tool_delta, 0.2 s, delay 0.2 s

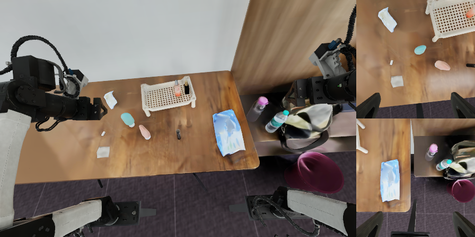R 341 379 285, -3 88 48, 100 1 4, 94. L -329 413 290, 4 88 47, 100 -2 -5, 94. Camera 700, -7 86 51, 100 8 0

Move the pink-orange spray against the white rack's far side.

L560578564486523514500
